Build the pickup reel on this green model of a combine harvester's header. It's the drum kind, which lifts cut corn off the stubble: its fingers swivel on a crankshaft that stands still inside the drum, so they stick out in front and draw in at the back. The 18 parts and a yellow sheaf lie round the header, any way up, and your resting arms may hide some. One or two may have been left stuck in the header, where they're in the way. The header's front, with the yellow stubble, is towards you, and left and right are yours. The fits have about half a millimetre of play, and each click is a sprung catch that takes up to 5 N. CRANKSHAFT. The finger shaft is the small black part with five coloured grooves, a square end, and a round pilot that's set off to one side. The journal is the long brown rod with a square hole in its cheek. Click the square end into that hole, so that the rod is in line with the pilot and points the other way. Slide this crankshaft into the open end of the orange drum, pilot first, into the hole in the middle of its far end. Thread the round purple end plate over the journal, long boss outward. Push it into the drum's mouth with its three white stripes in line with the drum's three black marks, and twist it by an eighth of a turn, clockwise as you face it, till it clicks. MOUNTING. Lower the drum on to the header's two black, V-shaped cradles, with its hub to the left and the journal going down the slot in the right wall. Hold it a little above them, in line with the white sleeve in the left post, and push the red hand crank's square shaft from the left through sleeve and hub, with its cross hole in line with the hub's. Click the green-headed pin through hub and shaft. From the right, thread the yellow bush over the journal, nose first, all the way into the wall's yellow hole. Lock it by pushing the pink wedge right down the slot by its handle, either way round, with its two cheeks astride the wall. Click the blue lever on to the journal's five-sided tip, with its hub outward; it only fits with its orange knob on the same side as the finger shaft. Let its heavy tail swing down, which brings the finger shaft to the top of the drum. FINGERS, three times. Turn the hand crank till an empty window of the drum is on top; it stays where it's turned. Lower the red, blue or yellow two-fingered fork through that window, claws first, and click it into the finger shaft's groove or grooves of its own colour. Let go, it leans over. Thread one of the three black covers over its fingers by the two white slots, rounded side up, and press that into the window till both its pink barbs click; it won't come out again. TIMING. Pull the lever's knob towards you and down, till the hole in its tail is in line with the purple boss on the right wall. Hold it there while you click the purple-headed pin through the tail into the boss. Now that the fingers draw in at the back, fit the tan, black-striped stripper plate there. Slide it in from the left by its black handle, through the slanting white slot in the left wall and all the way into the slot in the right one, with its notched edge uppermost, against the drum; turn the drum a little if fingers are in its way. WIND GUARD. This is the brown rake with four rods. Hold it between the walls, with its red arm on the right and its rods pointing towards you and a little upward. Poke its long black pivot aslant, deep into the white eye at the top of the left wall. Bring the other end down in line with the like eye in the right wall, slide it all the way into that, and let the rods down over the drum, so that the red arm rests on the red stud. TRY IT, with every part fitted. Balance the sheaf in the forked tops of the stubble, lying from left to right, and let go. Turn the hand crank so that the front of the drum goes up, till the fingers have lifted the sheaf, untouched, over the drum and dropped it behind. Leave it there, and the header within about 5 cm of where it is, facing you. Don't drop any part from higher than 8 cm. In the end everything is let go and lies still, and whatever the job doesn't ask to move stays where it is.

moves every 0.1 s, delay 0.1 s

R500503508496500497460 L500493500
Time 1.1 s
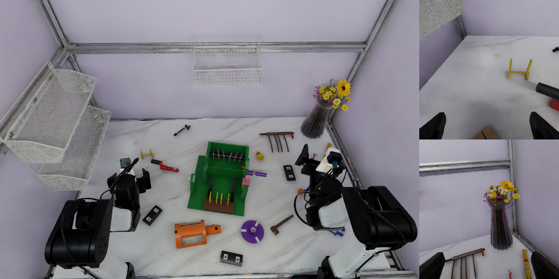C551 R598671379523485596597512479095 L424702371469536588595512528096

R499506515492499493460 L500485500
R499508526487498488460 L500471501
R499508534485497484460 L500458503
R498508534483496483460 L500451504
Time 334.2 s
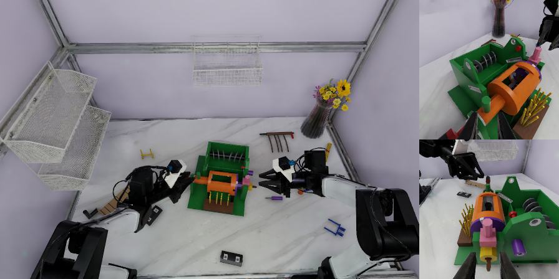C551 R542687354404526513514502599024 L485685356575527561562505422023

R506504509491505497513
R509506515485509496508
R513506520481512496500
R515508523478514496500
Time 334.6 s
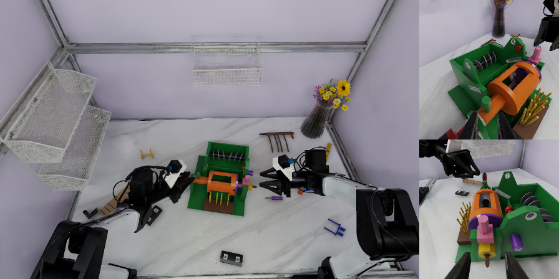C551 R544688357406530517521510597037 L485685356575527561562505422023

R516511522475515496500
R517513521474515496500
R517513519474515496500
R518513518474516496500
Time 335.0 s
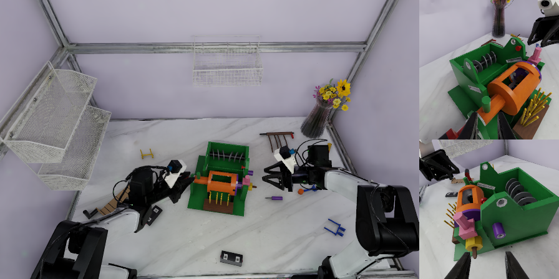C551 R549690363410538523535529589037 L485685356575527561562505422023

R518513517474516496500
R519513516474516497500
R520513516474517497500
R521513514474517497500
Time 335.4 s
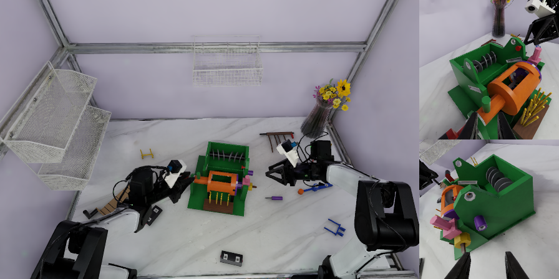C551 R554693368416547527549546574037 L485685356575527561562505422023

R521513513475517497500
R521513512475517497500
R522513511475518497500
R522513510476518497500
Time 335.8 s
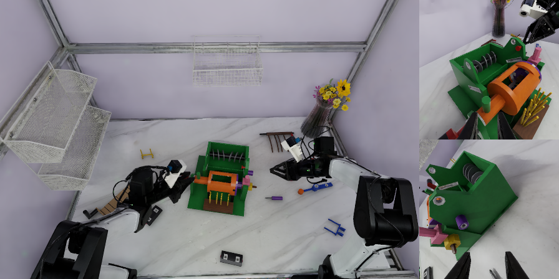C551 R559695371421554529560557556037 L485685356575527561562505422023

R523512509476518497500
R523512508476518497500
R523512507476518497500
R523512505476519497500
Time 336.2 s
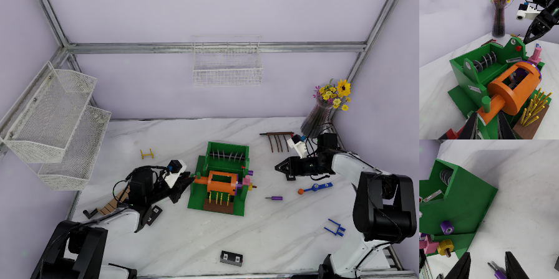C551 R566698374429564530570565529037 L485685356575527561562505422023

R524512503477519497500
R525512503477519497500
R525511502477519497500
R525511502477520497500
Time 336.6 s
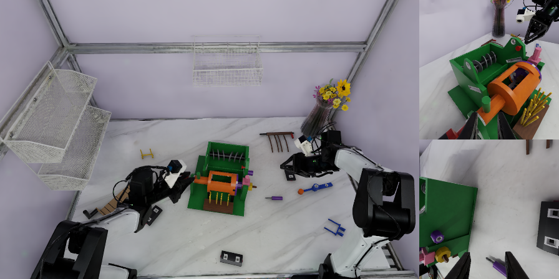C551 R573701376436572529575566502037 L485685356575527561562505422023

R525510500477520497500
R525510498478520497500
R526510497478520497500
R526510495478520496500
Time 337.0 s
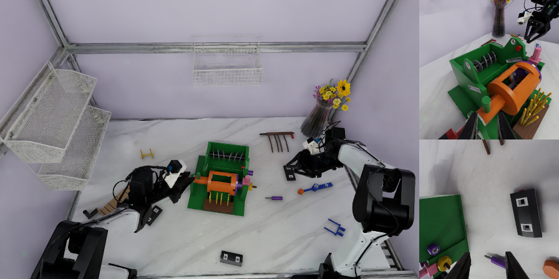C551 R580702376444578526575562475037 L485685356575527561562505422023

R526509495478520496500
R526508494478521496500
R526508493478521496500
R526508491478521495500
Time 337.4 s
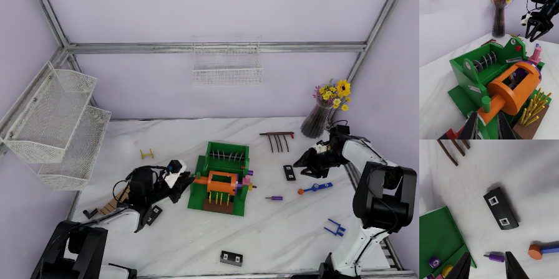C551 R587703376452585522569553451037 L485685356575527561562505422023

R526508489478521495500
R526507488478521495500
R527506487479521495500
R527505486479522494500
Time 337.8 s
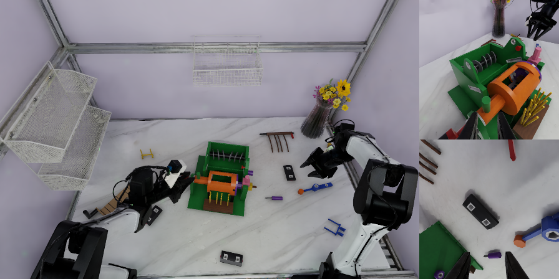C551 R594704374458589517561541432037 L485685356575527561562505422023

R526505485479522494500
R526504484478522494500
R526504483478521494500
R525503481479521494500
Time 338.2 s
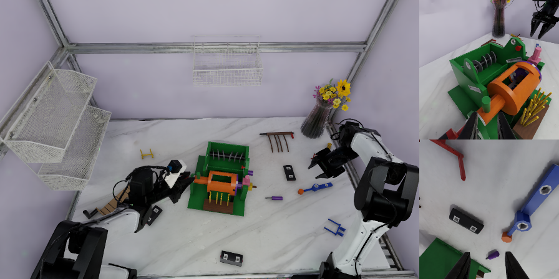C551 R601704372466594511546526415037 L485685356575527561562505422023

R522503480480519494500
R517503482483515495500
R513507485486511496500
R509510487488508497500
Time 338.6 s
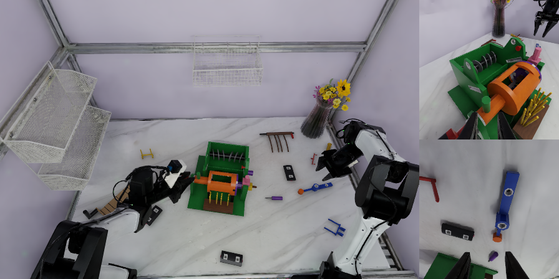C551 R607704369472596503530512405037 L485685356575527561562505422023

R508512489490506497500
R506511490491505498500
R504512491492503498500
R503514491493502499500
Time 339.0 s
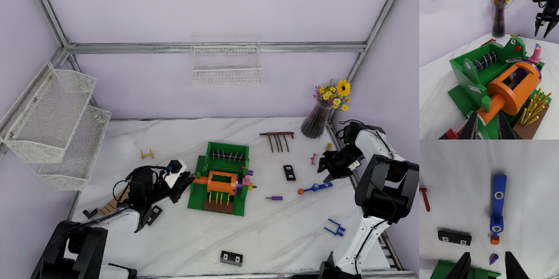C551 R608705368474597501525508404037 L485685356575527561562505422023

R501516491493501499500
R501515491494500500500
R502513493494500499500
R502510494495500499500
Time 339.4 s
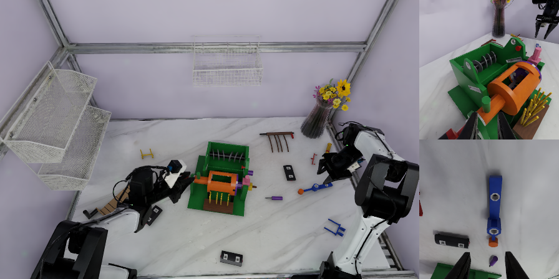C551 R608707367474597500524507403037 L485685356575527561562505422023

R502510494495500499500
R502509494495499500500
R502509494495499500500
R501507494495499500500
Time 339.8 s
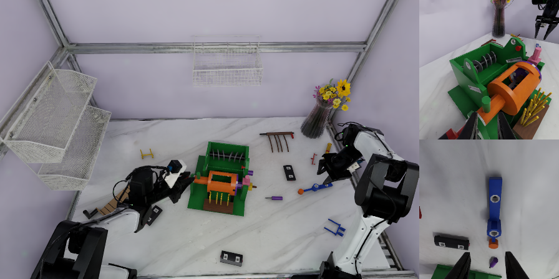C551 R608708367475597499524505403037 L485685356575527561562505422023

R501504495496499500500
R500500496
R500498497
R500498499
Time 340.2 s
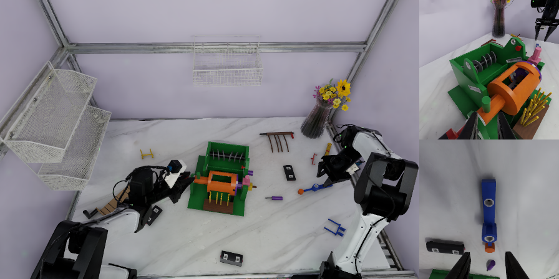C551 R609710365475597495524502403037 L485685356575527561562505422023

R500498501
R501498502
R501498502
R501499502
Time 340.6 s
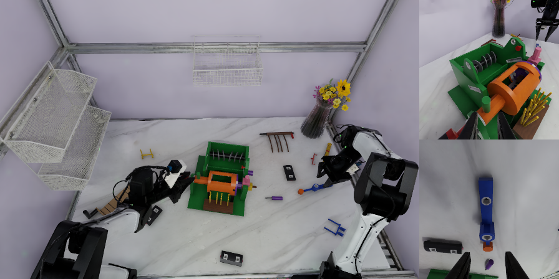C551 R609710365475597495525501403037 L485685356575527561562505422023

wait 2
R498508500500501501500
R495514500499501502500
R495515500
R494519499
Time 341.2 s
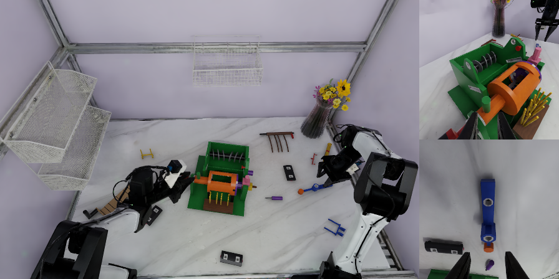C551 R609711365475597495525501403037 L485685356575527561562505422023

R493519498
R493517499
R493516499
R494515500
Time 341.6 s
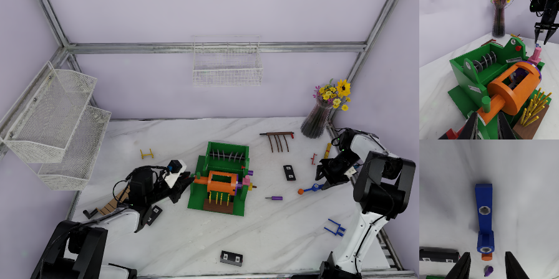C551 R608715364474596494525500403037 L485685356575527561562505422023

R493515500
R493512500
R492512500
R492512499
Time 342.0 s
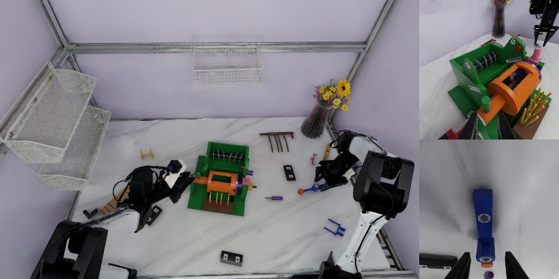C551 R608717365475597494524501403037 L485685356575527561562505422023

R492511499
R492509499
R493507499
R493506499
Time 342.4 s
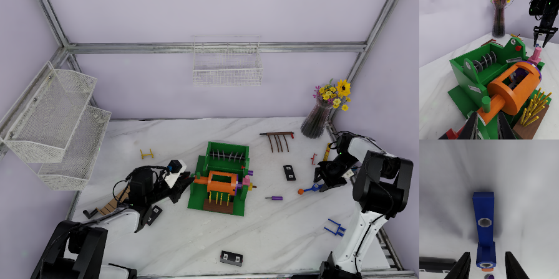C551 R608719365475597495524501403037 L485685356575527561562505422023

R493506498
R493506498
R493504498
R495502500
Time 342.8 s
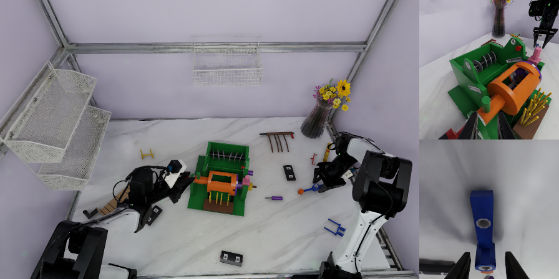C551 R607720364474596494524500403037 L485685356575527561562505422023

R498501501
hold
hold
hold
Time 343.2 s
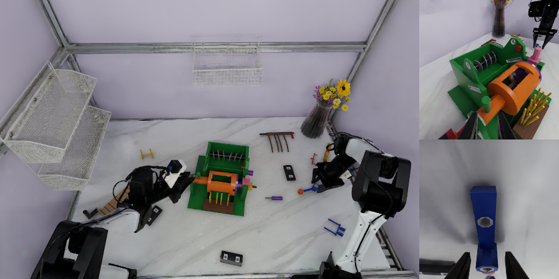C551 R606720364474596495524501403037 L485685356575527561562505422023

hold
R500500499500500500463
R500500499500500500463
R500500499500500500479
R501500499500500500478
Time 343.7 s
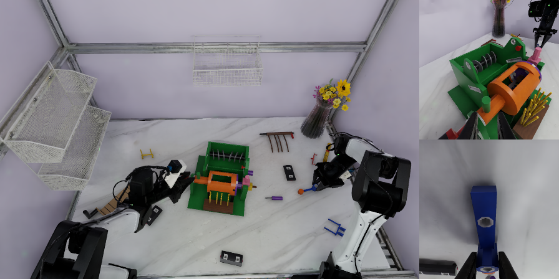C551 R606720364473596495524501403022 L485685356575527561562505422023

R501500499500500500478
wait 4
R500493499
R500485499
R503473500
R505460502
R512443508
R519432513503498499490
R510427508506493501490
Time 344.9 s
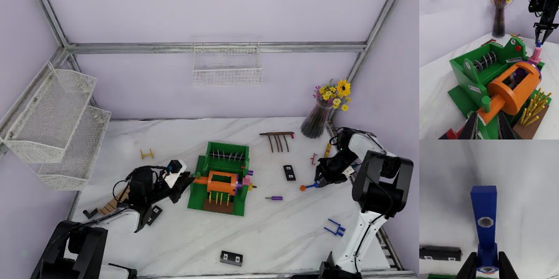C551 R608711366473596494524501403022 L485685356575527561562505422023

R497430500507487504490
R479442491507482507490
R469445490510479508490
R464447492515477508490
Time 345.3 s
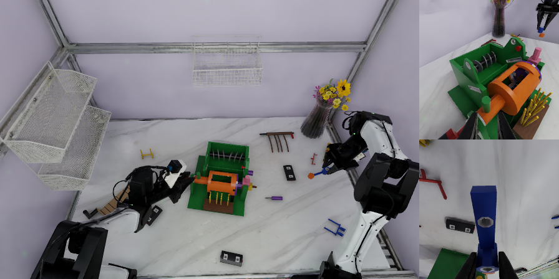C551 R608695369470595497535509407022 L485685356575527561562505422023

R460447495518476508490
R460449496520476508490
R460453495520477508490
R461457493520477508490
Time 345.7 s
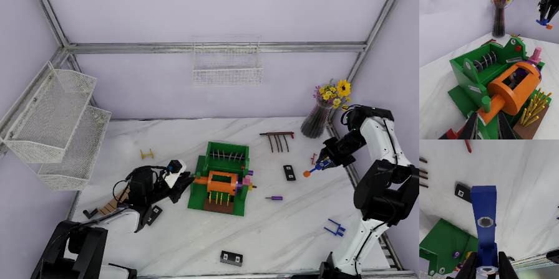C551 R598684368463593503551523417022 L485685356575527561562505422023

R460459490520477508490
R461461489520477508490
R461461488520477508490
R462461488521477508490
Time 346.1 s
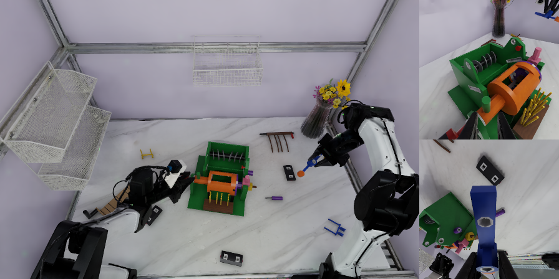C551 R586675364455589509566540436022 L485685356575527561562505422023

R462461487522477508490
R463462486522477508490
R464463486523477508490
R466466487523477509490
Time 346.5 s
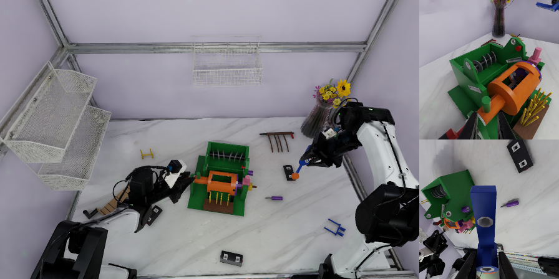C551 R576667360447584512574553458022 L485685356575527561562505422023

R468469488524477509490
R470473491524477509490
R471475493525477509490
R473478496527477509490
